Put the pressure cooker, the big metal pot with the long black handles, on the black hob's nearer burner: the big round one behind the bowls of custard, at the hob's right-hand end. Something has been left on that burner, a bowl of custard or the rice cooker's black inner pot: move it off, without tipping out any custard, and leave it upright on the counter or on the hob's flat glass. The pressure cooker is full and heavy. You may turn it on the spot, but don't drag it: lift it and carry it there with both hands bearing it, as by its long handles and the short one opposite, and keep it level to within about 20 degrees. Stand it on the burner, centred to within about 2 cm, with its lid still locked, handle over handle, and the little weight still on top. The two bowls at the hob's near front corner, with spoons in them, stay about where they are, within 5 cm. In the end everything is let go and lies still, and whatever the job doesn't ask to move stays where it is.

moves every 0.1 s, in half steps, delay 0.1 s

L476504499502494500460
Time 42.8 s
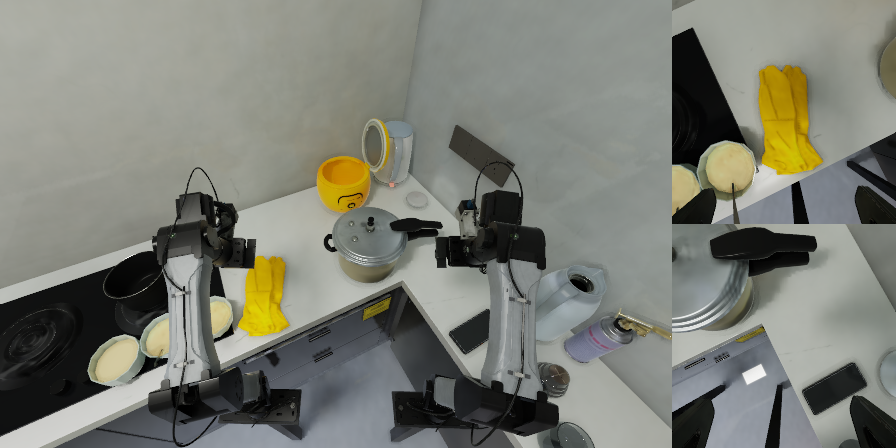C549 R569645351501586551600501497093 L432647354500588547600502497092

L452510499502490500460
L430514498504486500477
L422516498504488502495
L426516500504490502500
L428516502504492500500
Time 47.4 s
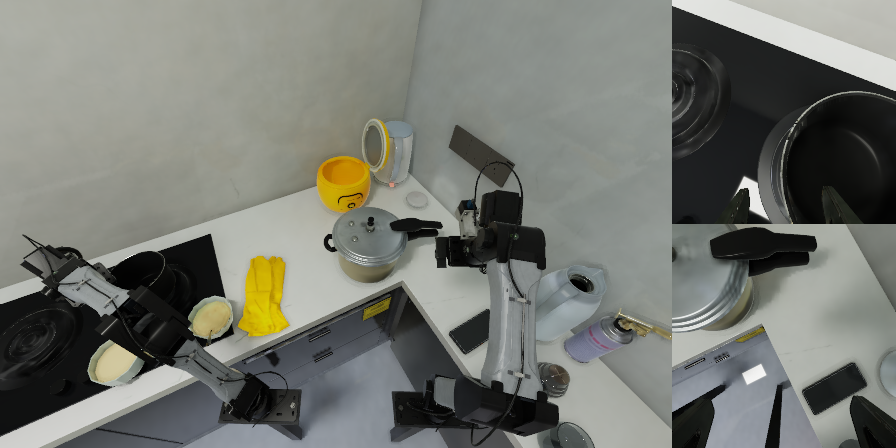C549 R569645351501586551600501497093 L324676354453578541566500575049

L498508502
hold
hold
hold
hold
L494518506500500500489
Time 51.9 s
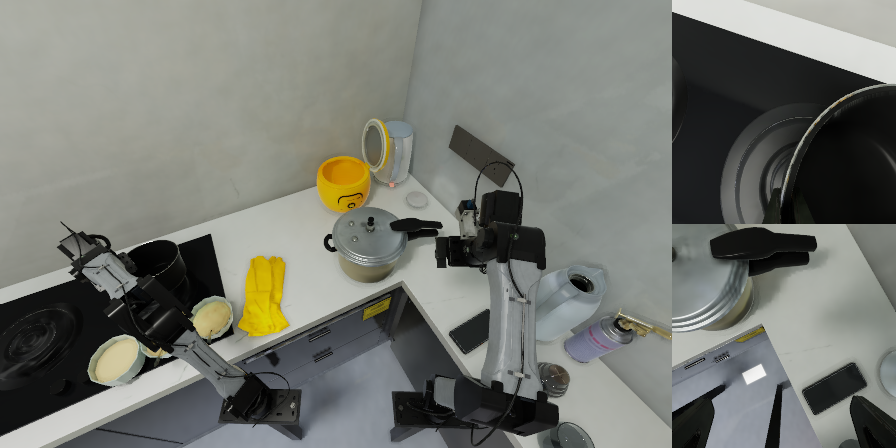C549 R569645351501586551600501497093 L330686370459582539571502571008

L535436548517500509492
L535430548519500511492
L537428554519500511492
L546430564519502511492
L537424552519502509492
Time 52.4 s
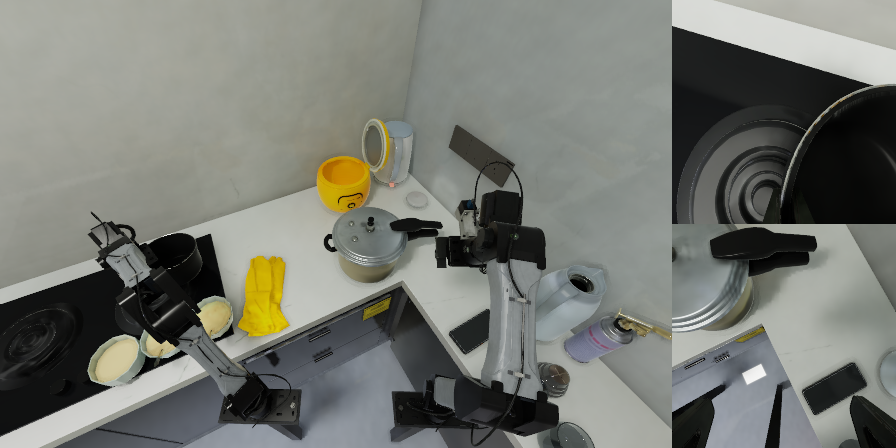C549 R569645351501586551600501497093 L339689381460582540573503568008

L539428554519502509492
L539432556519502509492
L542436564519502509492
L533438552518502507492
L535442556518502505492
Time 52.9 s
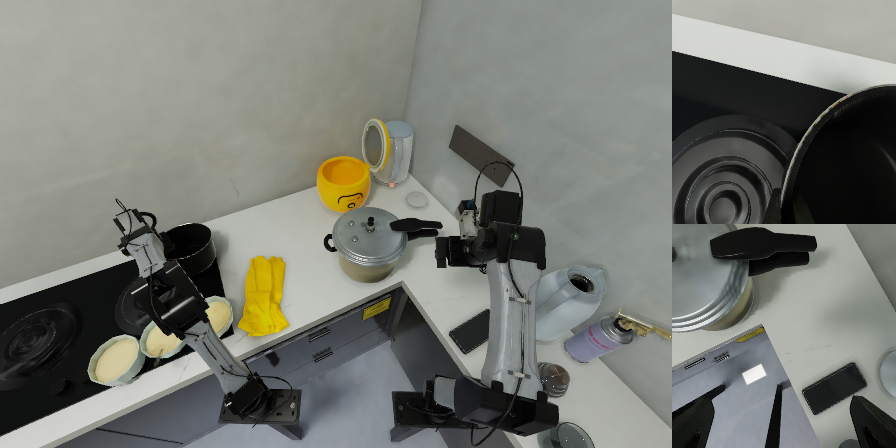C549 R569645351501586551600501497093 L348689393461581544577503564008

L534446562518502507492
L536448572518502507492
L528448563518502505492
L530448566518502505492
L530444570520500507492
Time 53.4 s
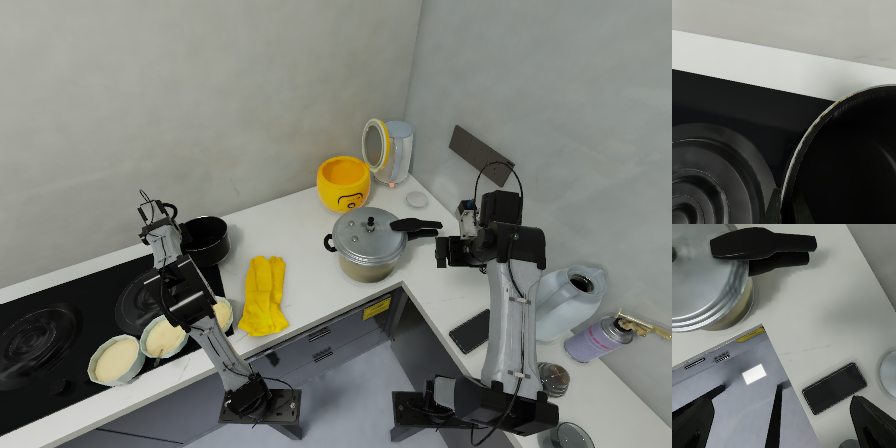C549 R569645351501586551600501497093 L358690403463581546580503560008

L532442578520500507492
L526442565520500505492
L528452563520500505492
L528462563518500505492
L522466563520500505492
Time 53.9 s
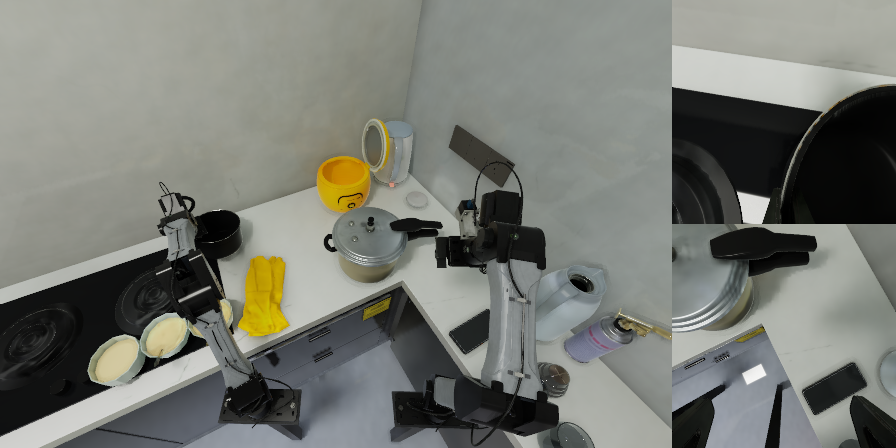C549 R569645351501586551600501497093 L367693413464580548582503557008

L524474563518500505492
L519474555520500503492
L515476545518498503492
L510482535514498501492
L505482526510498501492
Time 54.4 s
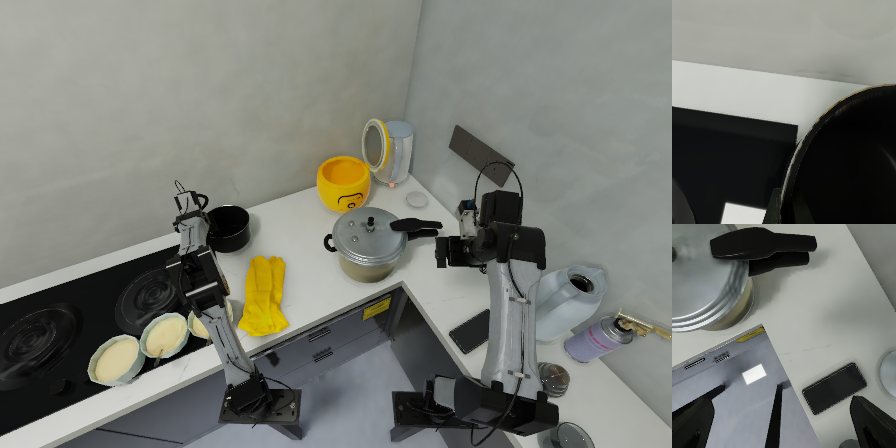C549 R569645351501586551600501497093 L372696422464577552583502555008

L501488520508498502492
L499492518508498502492
L499496518506498502492
L501502514
L503506514
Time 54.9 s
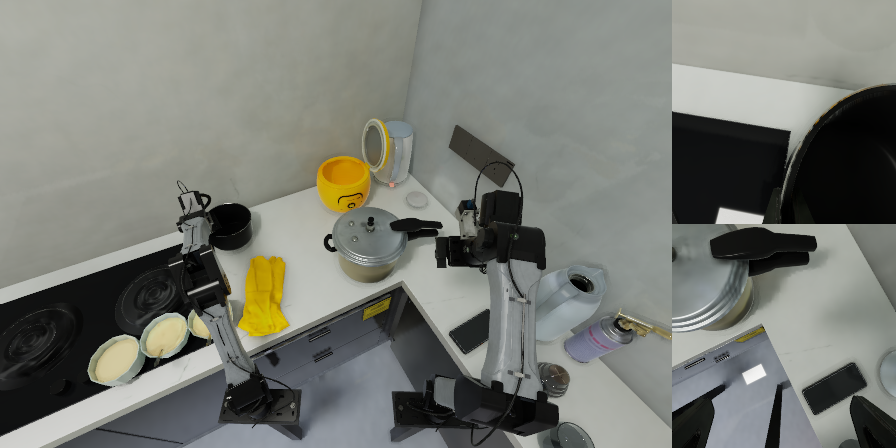C549 R569645351501586551600501497093 L373697424463576554583500556008

L503510512
L502512508
L500512504
L500512502
L500512500
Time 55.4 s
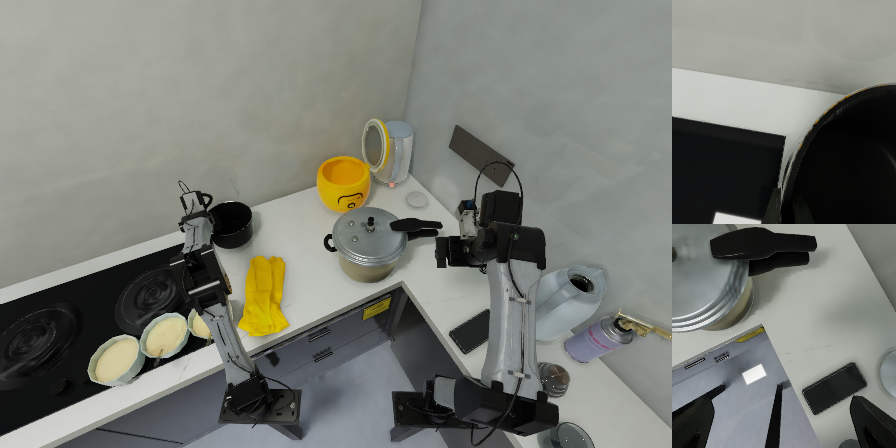C549 R569645351501586551600501497093 L374697426463574556583499556008

L500512502
L500512500
L500510498
L500510498
L500510498
L498510498
L498510498
L498508498
L500508498
L500508498
L500508498
L500508498
L500508498
L500506498
L500506498
L500506498
L500506498
L500506498
L500506498
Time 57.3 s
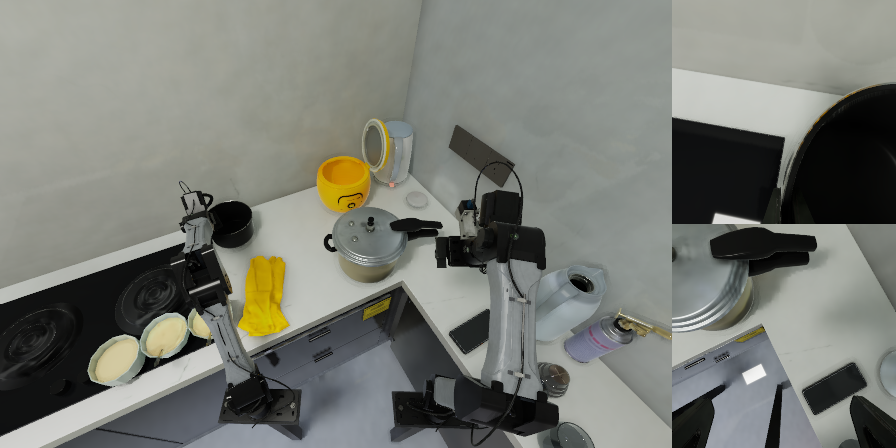C549 R569645351501586551600501497093 L374698426463574556582499557008

L500506498
L500506498
L500506498498502502531
L500506498500502502531
L502496500502502498521
L500460508512500497500
L499454510514500495500
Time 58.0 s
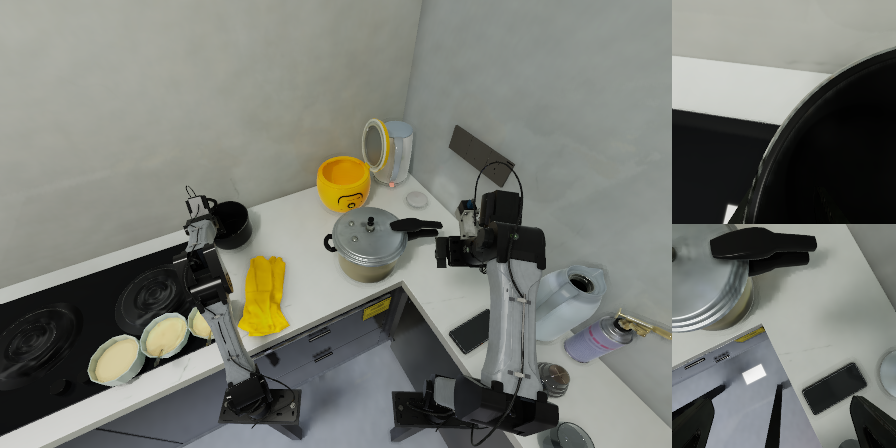C549 R569645351501586551600501497093 L374705425461577551583505556038

L498456508514500495500
R502508508506494496500 L502434502514498495500
R505514518514486491500 L510416495514498497500
R507524522517480485500 L513390485512498499500
R507526518519474483500 L515368481514498501500
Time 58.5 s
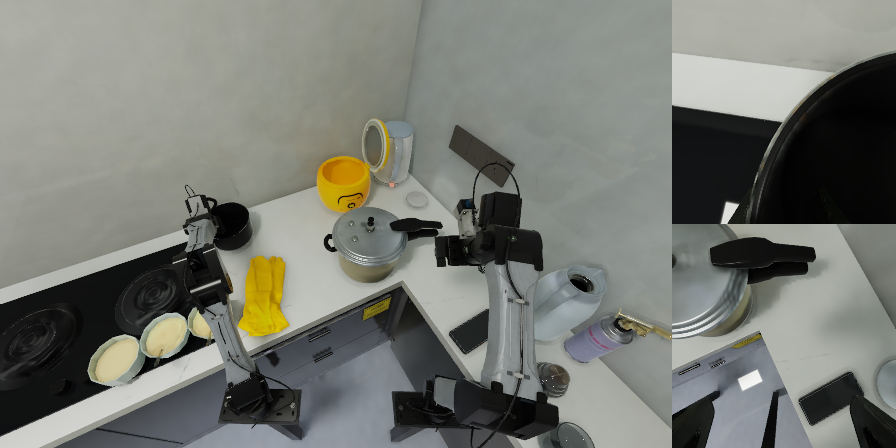C549 R569647354502583556600497500093 L375703424463578550583504555038

R505522512517478485500 L511370485516498501500
R503524514517474485500 L523370485522498499500
R503524518519472485500 L541380480524498495500
R501524514515476487500 L545398477522498493500
R499526514515474487500 L565426472523498487500
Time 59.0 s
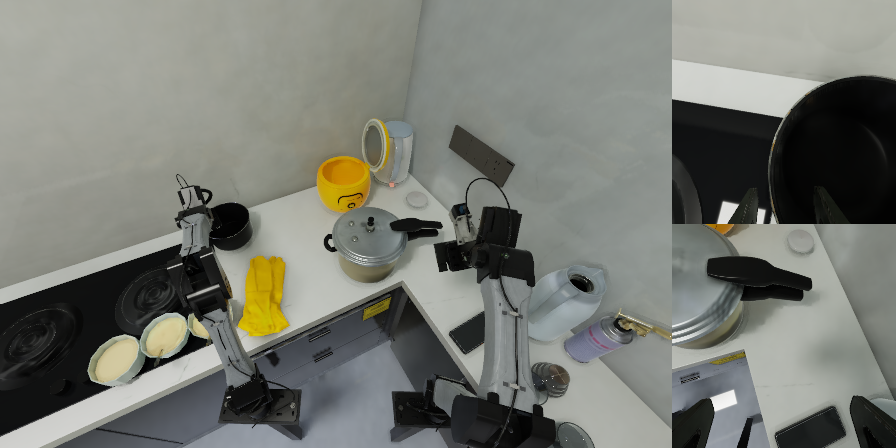C549 R572651359503574568598485512093 L378687419463576554582500557038

R501524518519472485500 L578452468523496481500
R501522514517474487500 L574464470523496479500
R499526514517474485500 L577460472525494479540
R497524518519472485500 L578456468529494476540
R497524514517474487500 L572456470527494478533
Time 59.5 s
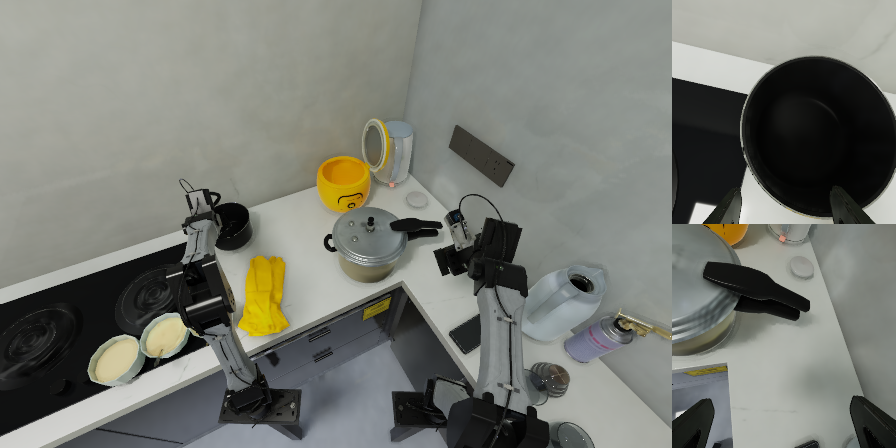C549 R574655365501563577593472522093 L391683412469574560581487558068

R497526516517472487500 L574456470527494476515
R497526518519470485500 L578460468529494476507
R497524514517474487500 L572464468525494477500
R495526514517472487500 L574466468525494477500
R497528518519470485500 L576464468529494474500
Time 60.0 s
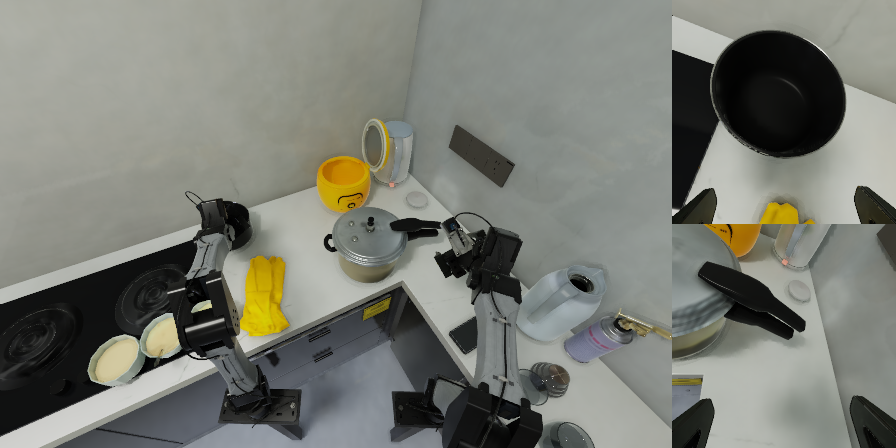C549 R575659370495552585586458530093 L405681406476569568576470558092

R495528516515474487500 L570470468525494477500
R495536516513472487500 L574470468525494475500
R497538520515470487500 L576474468527494474500
R497538516513474489500 L570476468523494477500
R493540516513472487500 L570478466523492475500
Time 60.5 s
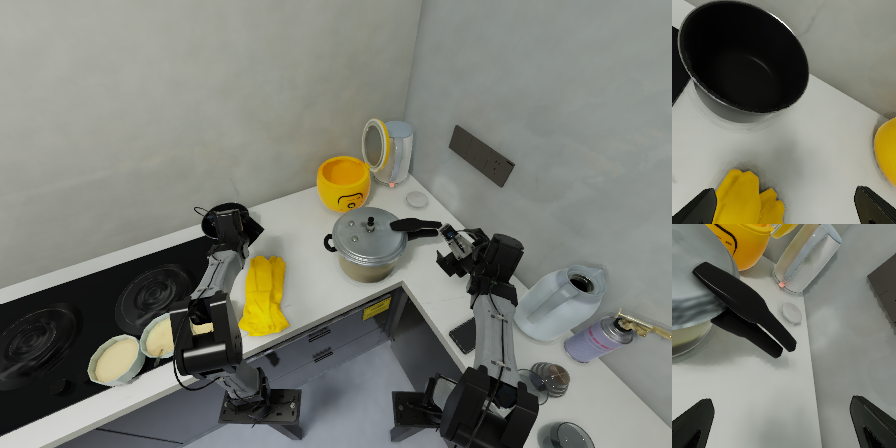C549 R577662375488540591575444535093 L420679400483562577570453554092

R495538518517470487500 L572478466525492475500
R497536514513474489500 L562482468523490477500
R495542512513472489500 L562484466523490477500
R495536516517470487500 L564486466523488475500
R495536514513474489500 L556488467521488477500
